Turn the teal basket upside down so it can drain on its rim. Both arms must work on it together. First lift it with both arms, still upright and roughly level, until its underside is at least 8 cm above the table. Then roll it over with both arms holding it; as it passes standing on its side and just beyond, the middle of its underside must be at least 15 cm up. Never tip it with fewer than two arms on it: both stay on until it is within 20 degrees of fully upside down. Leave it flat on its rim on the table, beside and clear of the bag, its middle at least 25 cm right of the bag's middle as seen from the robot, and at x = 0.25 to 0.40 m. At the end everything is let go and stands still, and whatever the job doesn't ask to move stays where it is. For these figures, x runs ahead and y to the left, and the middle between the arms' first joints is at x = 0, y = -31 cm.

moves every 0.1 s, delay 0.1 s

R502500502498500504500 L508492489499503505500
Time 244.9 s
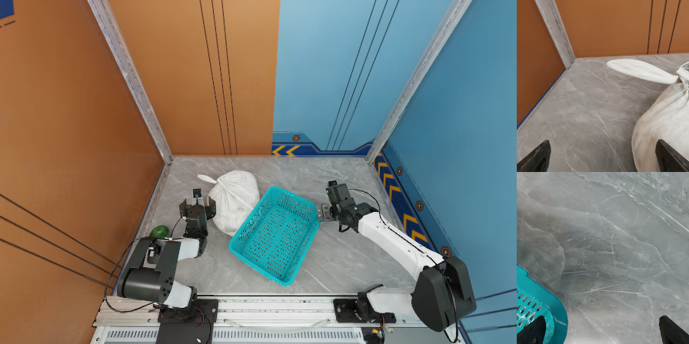C549 R576689362512580559598483503094 L435691377473526593596516523093

R504500503497501508500 L515485479497506510500
R506499504496501511495 L519479472497508513500
R506498505495501513485 L520478470496508516492
R505498506494501514487 L520487469493507519492
R501498504494500513495 L517497471491506519495
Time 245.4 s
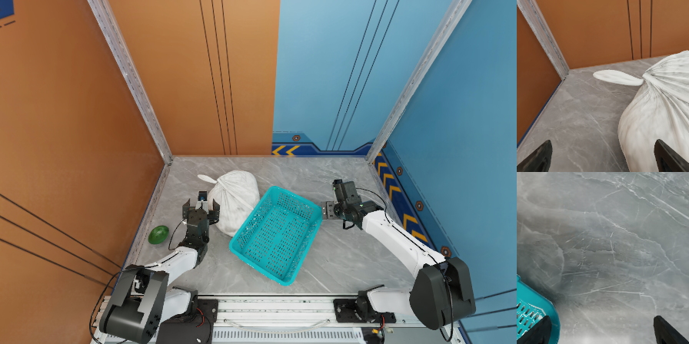C549 R579690363504583556600495499080 L445682368482522596596527511087

R500500503494499514485 L517501470491506520490
R501500502493499515485 L518502469491506521490
R501500502494499513492 L514503472492504519495
R501500502494498514482 L515502471492505520489
R500501502493498515482 L515503470492506521489
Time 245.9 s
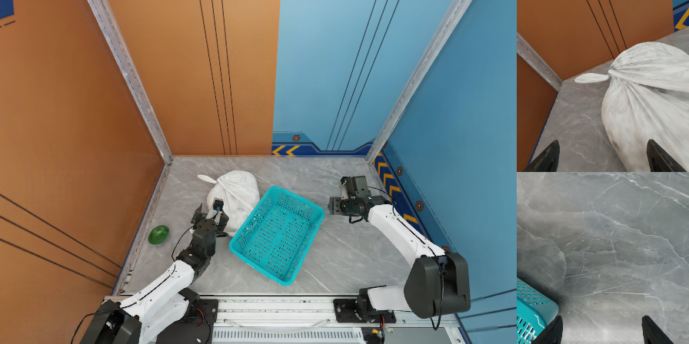C549 R582691365493586550599511496057 L456679357491525596589546496073

R501500501494498514491 L510501474494504518494
R501501502494498515483 L512498473495506519489
R500502501494498516483 L513497472495507520489
R499501501495498514491 L509495478497505517494
R500502501494498515484 L510491476498507517490
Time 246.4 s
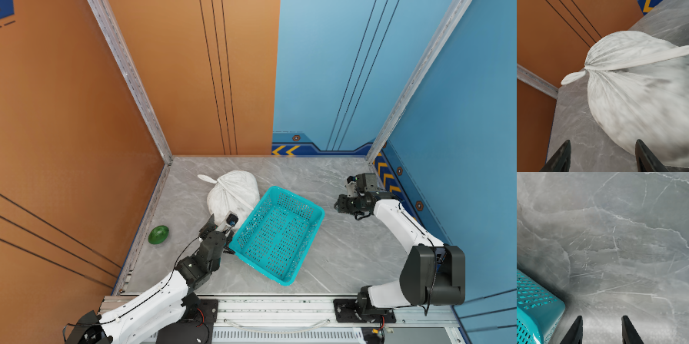C549 R585693367479587545596527492032 L466680345502530595574563478057

R500502501494498517484 L510491473498507519490
R500500501495498514492 L507490479499505514495
R500501500495498515491 L507490478499507515493
R499502500495497517491 L504492477499507517493
R503503501494499520489 L511492469500512519493
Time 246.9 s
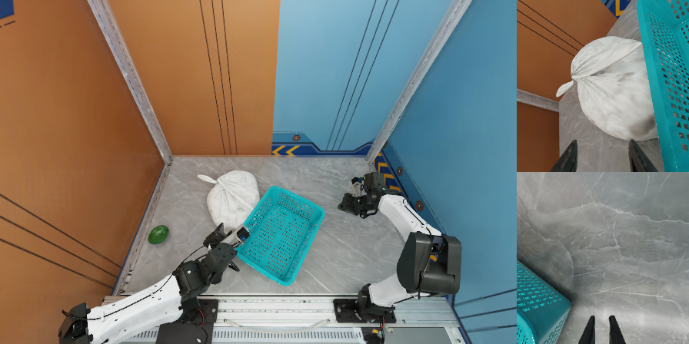C549 R588695368466585540590542488005 L473680335510535593557575466042

R504505501493499522494 L512492468500514519500
R502505499493499523500 L507494470501513520500
R501504499494499523500 L505495471501513519500
R500503499495499523500 L504496472502513518500
R501502499495499523500 L505498472502513519500
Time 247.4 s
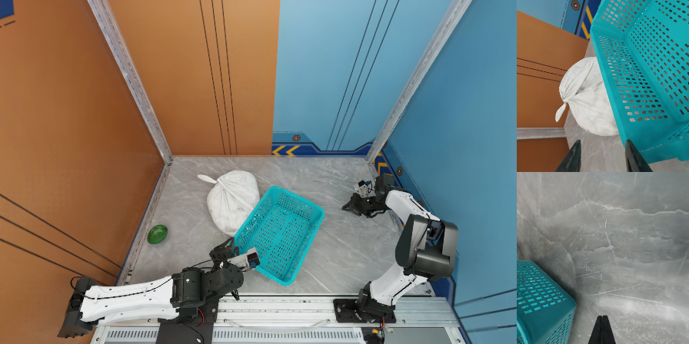C549 R592700369450579535579559480000 L481679322526539588530583454039

R501502499495499524500 L505501473503513519500
R501502499495500524500 L505502474503513519500
R500502498495500524500 L504504476504512517500
R499500497496501522500 L503503479504509514500
R498498497497500519500 L502502484504507511500
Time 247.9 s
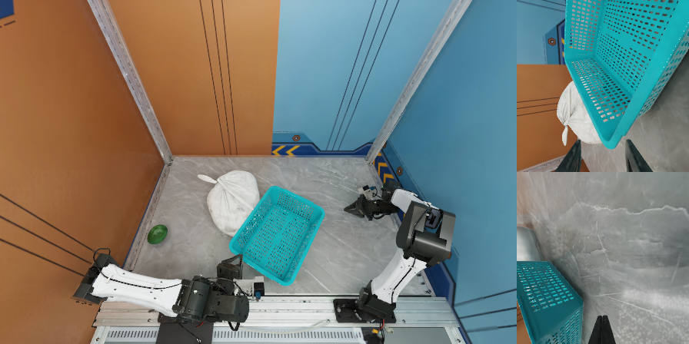C549 R597705370432566532561575473000 L487684307537548579492587451039

R497496497498500517500 L501500488504504508500
R496495498498500515500 L500498492504503505500
R496495498498501513500 L500497494503502504500
R497495498498501512500 L500495496503502502500
R498494498498501511500 L501495496503501502500
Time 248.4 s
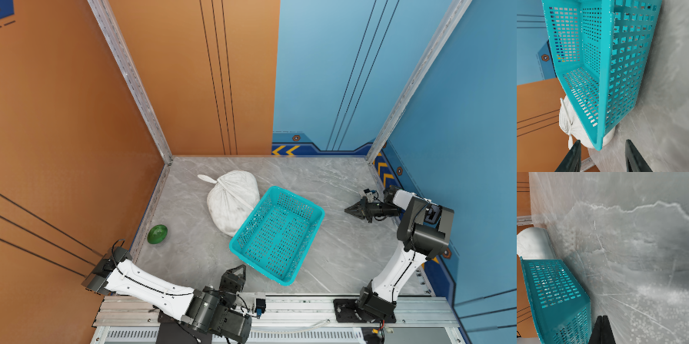C549 R597707370425558532551581471000 L488688302538551577477586454039

R498495498498501510500 L502496496503502502500
R498495497498501510500 L502496496503502502500
R497496497498500510500 L502496496503502502500
R497496498498500509500 L501495498
R497495498498500508500 L500494500
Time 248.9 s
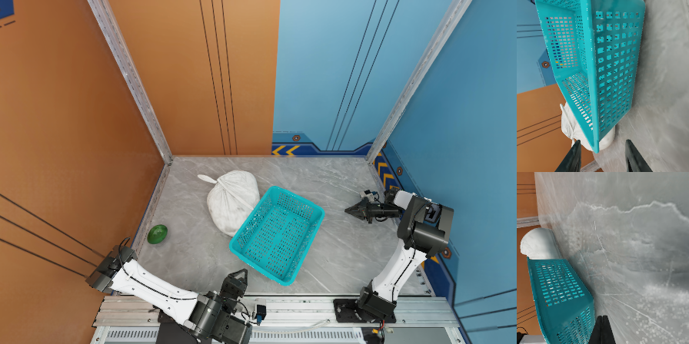C549 R598707370423555532547583470000 L489689299539552576471585457039

R497493497498500507500 L499492502
R497493497498500507500 L499492502
R497494497498501506500 L499492502
R497495497498501506500 L500492502
R497496497498501505500 L500493502
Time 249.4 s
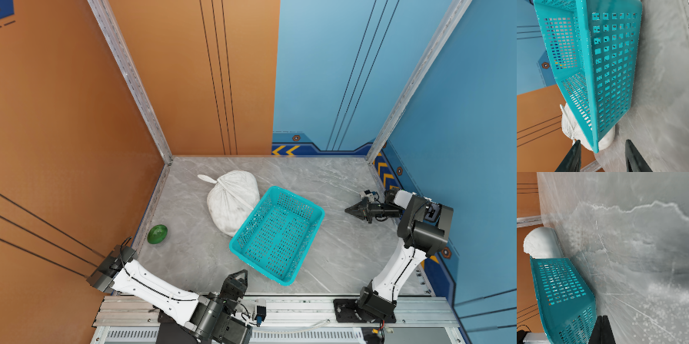C549 R597707370422553532545584470000 L489689299539552576471585457039

R498497498499500504500 L499495502
R499498499 L499496502
L500497502
L500498501
hold
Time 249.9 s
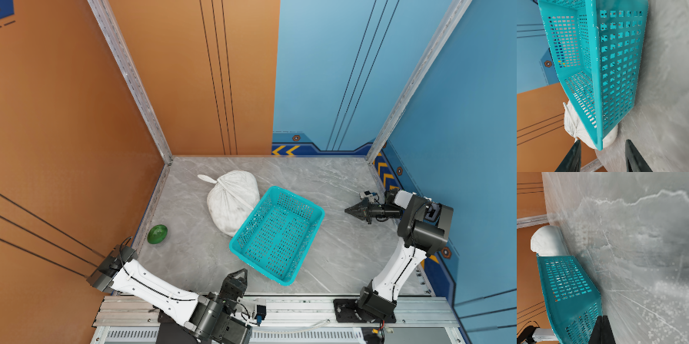C549 R597706369419550531541586469000 L489688300538550577472586458039

hold
hold
L504504510
L508507518
L508509519
L510514514499504502500
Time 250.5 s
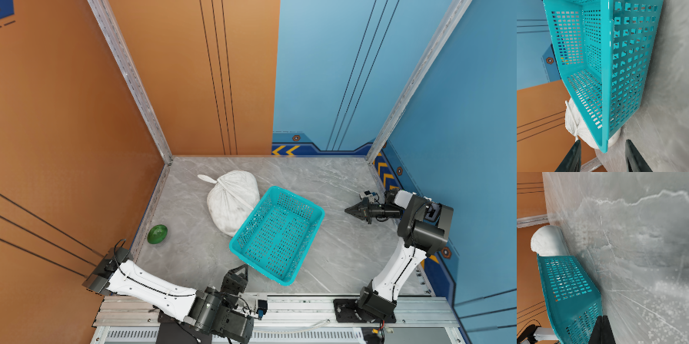C549 R597706369419550531541586469000 L489687304537549579476587458039

L513516508498506502500
L513516508497505502500
L513514505497505501500
L512511502497505500500
L510512501497505500500
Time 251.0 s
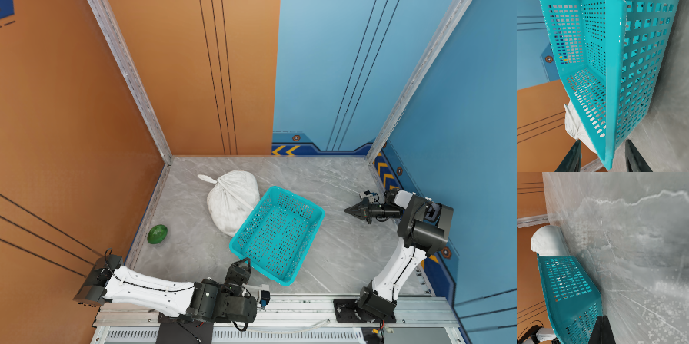C549 R597706369419550531541586469000 L492690309537548579474587459039

L509513502497504501500
L508514503497504501500
L508514503497504501500
L507514502497504501500
L507511500497504500500
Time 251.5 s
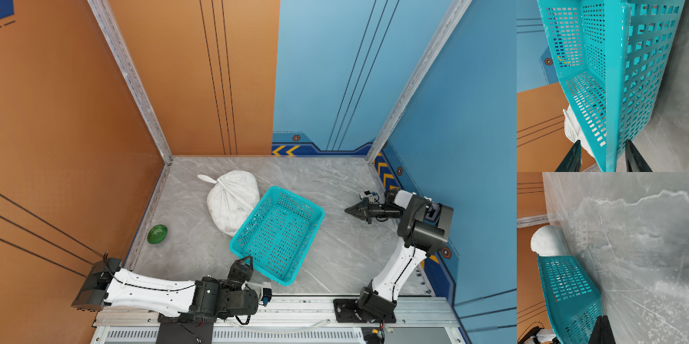C549 R597706369419550531541586469000 L493691312537549579473587459039

L506510498497504500500
L505509497497503500500
L504510497497503500500
L503510498497503500500
L502508498497502500500
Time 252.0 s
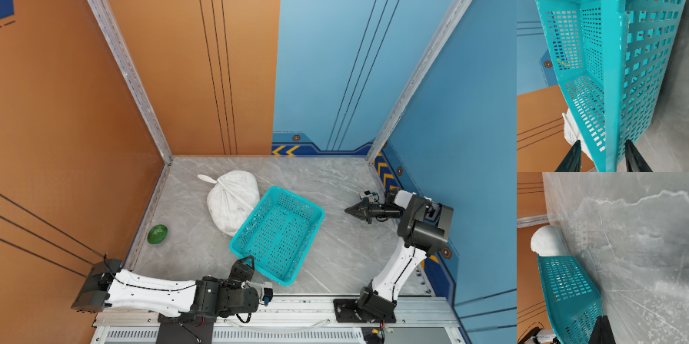C549 R597706369419550531541586469000 L494693311538549578473587458039

L502504498
L502501498
hold
hold
hold
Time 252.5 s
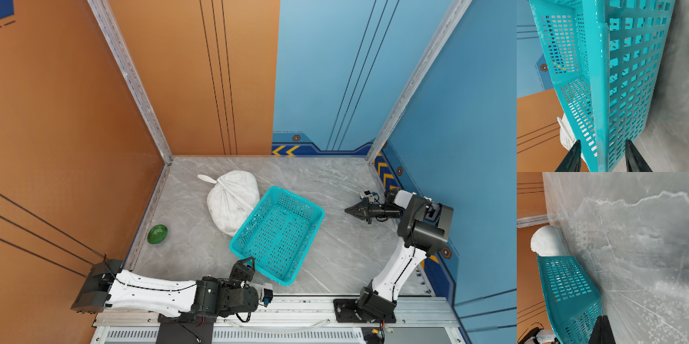C549 R597706370419550531541586469000 L495694311540551576472586457039

hold
L500500500500500500461
L500500500500500500461
L500500500500500500484
L500500500500500500491
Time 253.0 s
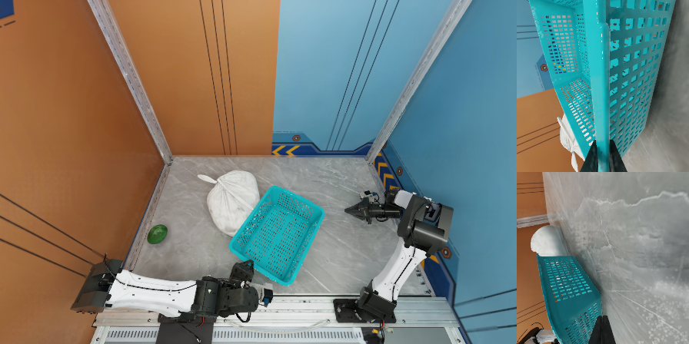C549 R597706370419550531541586469000 L495694311540551576472586457011

L500500500500500500491
L500500500500500501491
R500500500499500502500 L507500510500506500491
R501500500498500504500 L515500520500511500491
R500500500498501506500 L522501527501517500491
R498502498497501508500 L529500527501522501491
R494503496496501509500 L535500524501527501491
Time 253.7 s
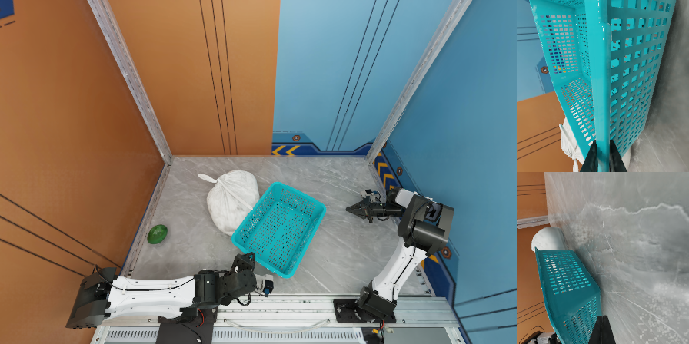C549 R598705371420550532541586470000 L496694319543551575471586458011

R492502497496501510500 L539498523501530499491
R492500499497501510500 L542498522501532499491
R492499499497501510500 L543498521501534499491
R493499499496501511500 L545498520500535499491
R494498498496501511500 L544499519500536499491
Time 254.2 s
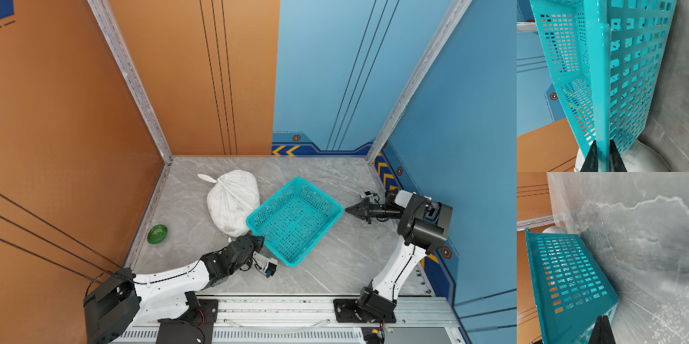C549 R597706370417545532535588468000 L508694336560551561461586467011

R495498498496501510500 L533501506499529500491
R497498496496502512500 L530502503499527500491
R499496496495502514500 L529502505499526500491
R497494493494503519500 L524502503499522500491
R493492490493504522500 L515502497499516500491
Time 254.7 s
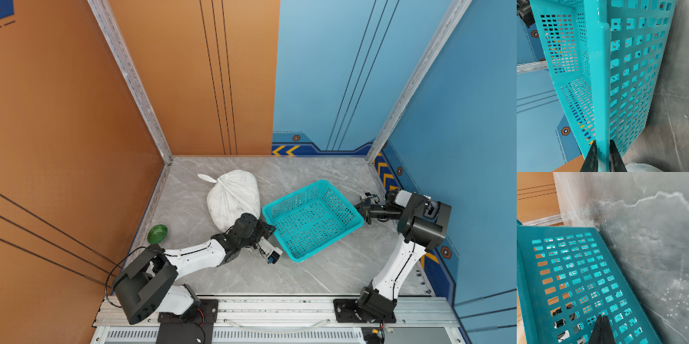C549 R598706370413538532527590465000 L519694344574551544454586478011

R486491488494503519500 L510503491498511500491
R481491489495502514500 L511503493498508500491
R481492491496502509500 L512503494498507501491
R482494491496502507500 L512504495499506501491
R481487492496500506500 L510497496499505500491
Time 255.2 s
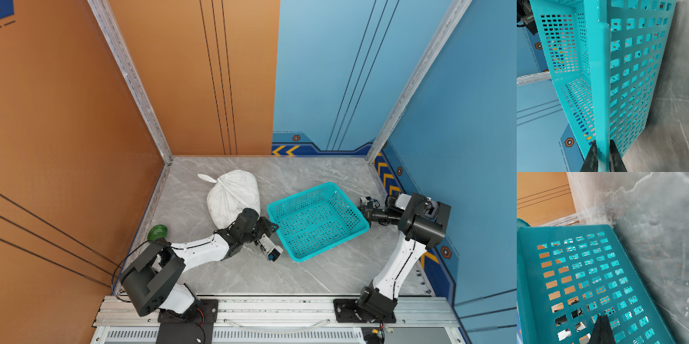C549 R597705368411528536514592464000 L520694344576551541453586480011

R481480492495498505500 L509491496499505500491
R478460491493498506500 L505471498499506500491
R475441490493498507500 L501451500499506500491
R468427491492499507500 L493434505500506498491
R462421492492499508500 L487428507501506498491
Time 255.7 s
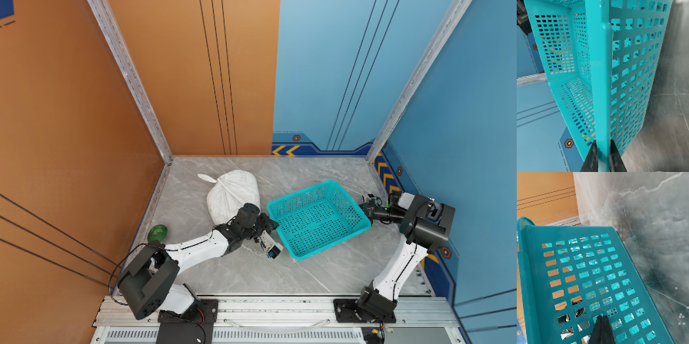C549 R597695369412530537517593467000 L519685346575554538451584479010

R455425495490500510500 L480433510501506498491
R451431499489500511500 L476437513501506498491
R458452498488500512500 L485456509502505498491
R468468496490499512500 L495473503502505498491
R477481494491499512500 L504486497502505498491
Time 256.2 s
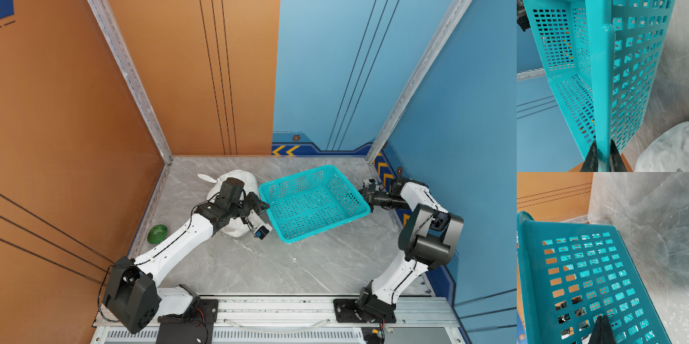C549 R588676371414532538519592464000 L509667352576553537451584478011

R479485493493498512500 L507489495502505498491
R479485493495498511500 L507488495503505498491
R480485493496497510500 L507488495503505498491
R480486493497497510500 L508488495503505498491
R480485493498497509500 L508488496503505497491
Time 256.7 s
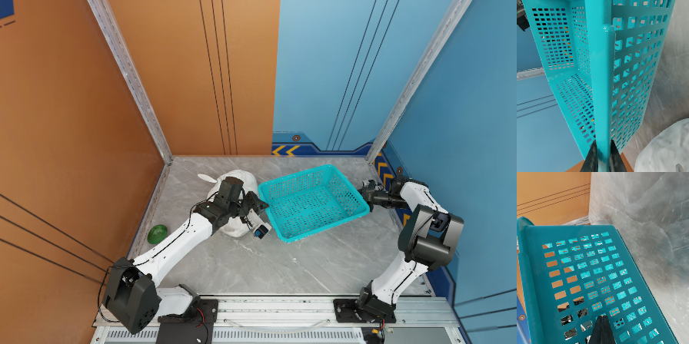C549 R588675371413532538516590460000 L509667352576554537451584478010

R481486493498497509500 L508489496503505497491
R481486493498497509500 L508489496503505497491
R481486493499497509500 L508489496503505497491
R479480490499496509500 L507489489496502493491
R478474487499496509500 L506489482489500489491
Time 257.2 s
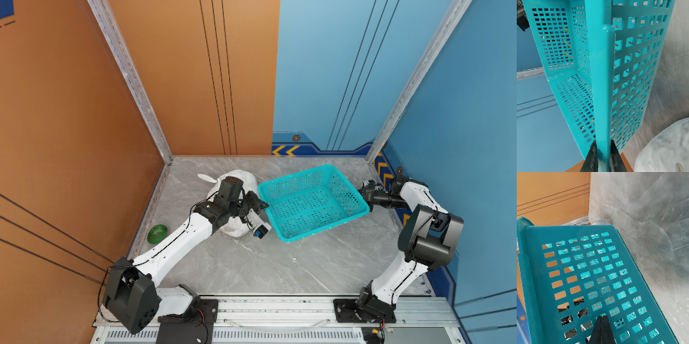C549 R588675371413532538516590460000 L509666352576554537451584477010

R476470485500496509500 L505489477483498484491
R476466483501496509500 L506490475480497481491
R477465483501496509500 L507489476478497480491
R477467484501496509500 L507488478477498479491
R477469485500496509500 L507488481477498479491
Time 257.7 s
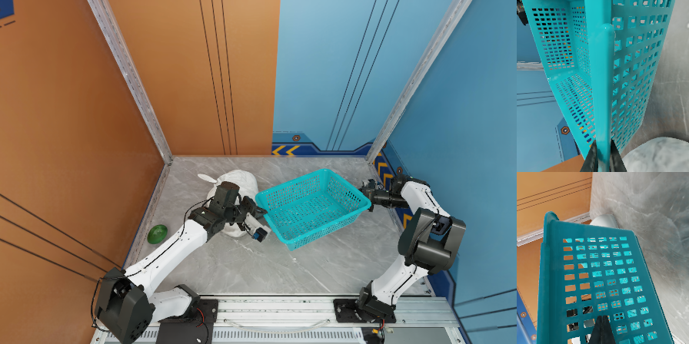C549 R586671368413532537516590460000 L507667343580552529465581453010

R477469485501496509500 L507487482477498479491
R478469485500497509500 L507485484477498479491
R478470486500497509500 L507484486477498479491
R478473486499497509500 L507484488477498480491
R478475486498497509500 L507484490478497480491
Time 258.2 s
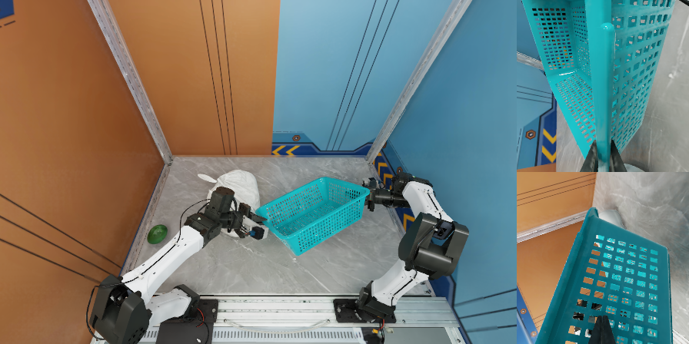C549 R584666366413532537517591462000 L507668337587546519480568429010

R478478487498497509500 L506484492478497481491
R478479487498496509500 L506483493478497481491
R479482487498496509500 L506483495478498482491
R479484487497496509500 L506484496477498482491
R480485487497496509500 L506483498478497483491
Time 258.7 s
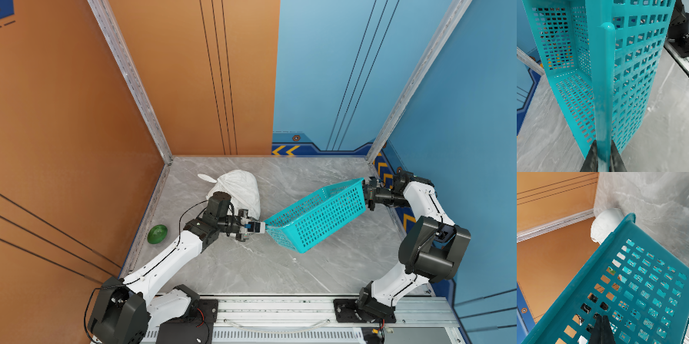C549 R583664365413531538516591462000 L508668332594534508494540409010

R481485486497497508500 L506483499478497483491
R481487487496497508500 L506483500478497484491
R482488487496497508500 L506484502478497484491
R484492488496497507500 L507485503477496485491
R485494488495497507500 L508487505477496486491
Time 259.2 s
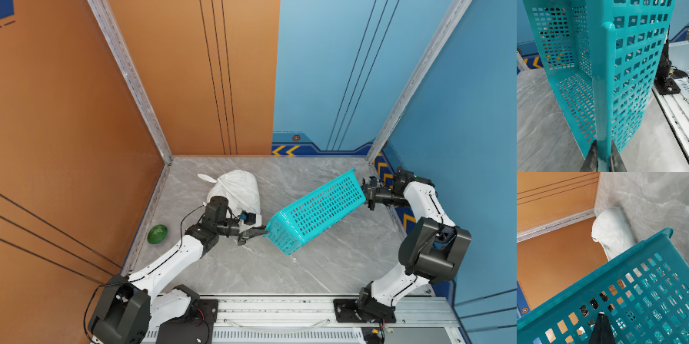C549 R583663365413531538516591462000 L509668328598521501499508400010

R486497489495497507500 L509487506477495487491
R487499489494497507500 L509489507476495488491
R488502490493497506500 L510490507475494488491
R489505490493496506500 L511492508474493489491
R490509491492496506500 L512493509473492490491
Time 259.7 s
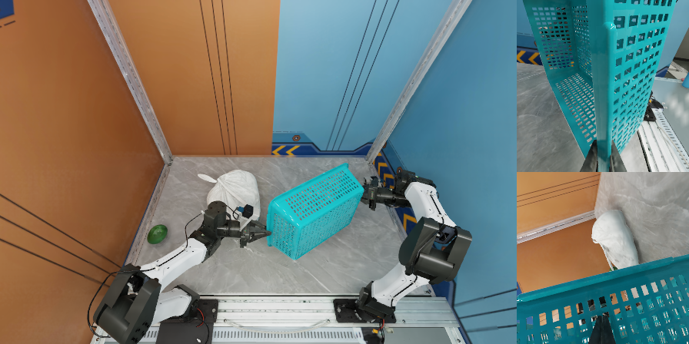C549 R584664366414532539517591463000 L512667327600508497498478403010

R491510492491496506500 L513494510472492490491
R491510492491496506500 L514494511471491490491
R492509492491496506500 L514495512471490490491
R492510493491496506500 L514496513470490491491
R492511493490496506500 L515497514469489491491
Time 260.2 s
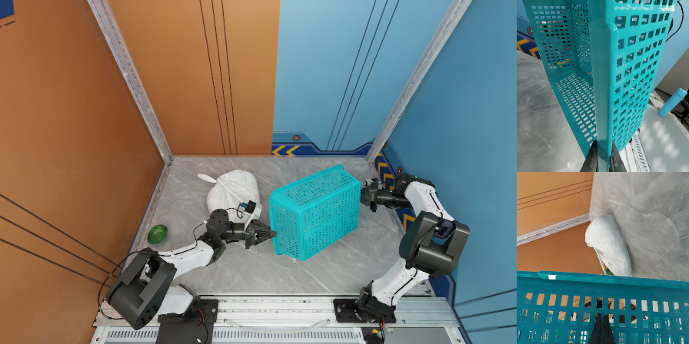C549 R588670367414534538519590461000 L516667327600499498497448415010

R493512493490496506500 L515499515468489492491
R493513493489496506500 L515501515468488492491
R493514493489496507500 L515503516468488492491
R494516493488496507500 L516506517467488493491
R494517493488496506500 L516508518467487493491
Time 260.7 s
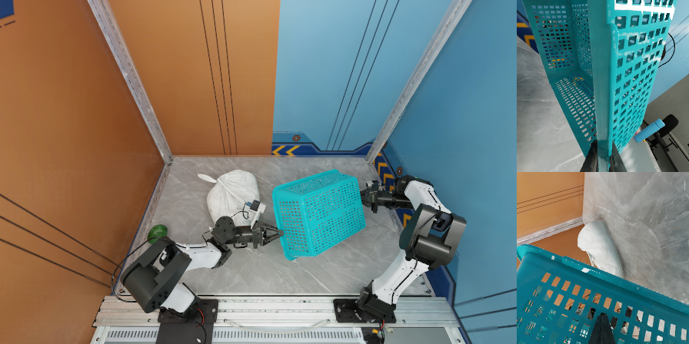C549 R593678370415537537521589459000 L523667327599491505496423436010

R494518493488496506500 L516509519466487494491
R494519493488495506500 L516512520466487494491
R495520493488495506500 L516514521466487494491
R496522493487495506500 L517516522466486495491
R496522493487496505500 L518517522465486495491
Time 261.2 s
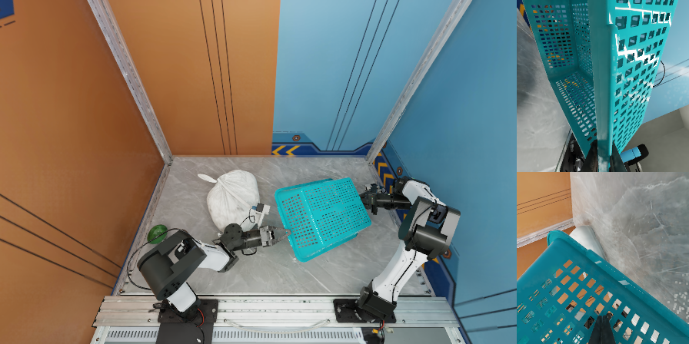C549 R597688372415541533525586456000 L529670329598488517494406466010

R496524492487495505500 L519519523467486496491
R496528491487495504500 L519524524469487498491
R492530487486494504500 L515535522474489506514
R488531482486493504500 L510544519479491513500
R483519481487494505500 L502551515482492520511
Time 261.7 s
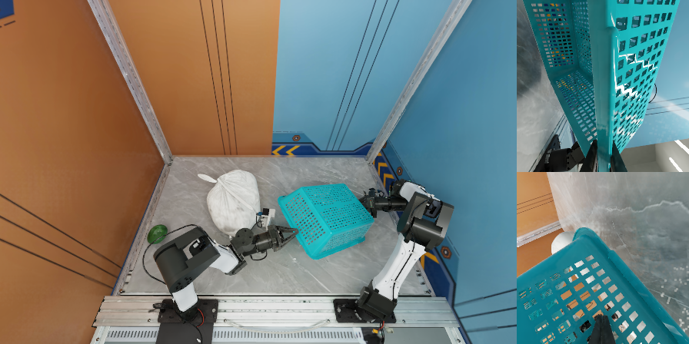C549 R599700373414544526528582451000 L536677332596495527496400496023

R486515484491496503500 L495547509486494522500
R483513482490496503500 L490553508486494525506
R481514481490496503500 L487562507485494528506
R479513480489496504500 L483571505486494528508
R477511478488496504500 L480571505488493526505
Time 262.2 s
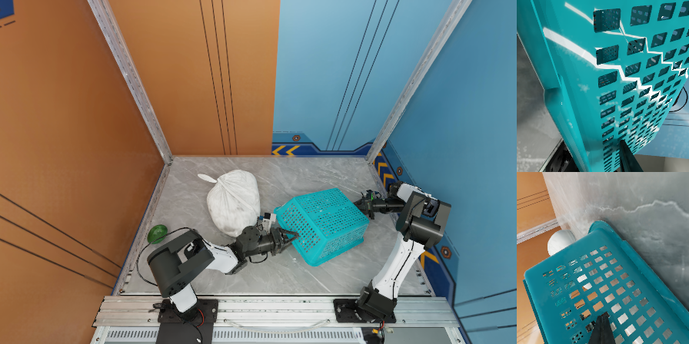C549 R600702373415545528529584454000 L535688330596515525514401507032

R476509477486496505500 L482554508492492520500
R476508477487496504500 L484547510495492515500
R476507478487495503500 L486538512498492511500
R476507478487495503500 L487533513500492509500
R478506479487495503500 L490518516503492505500
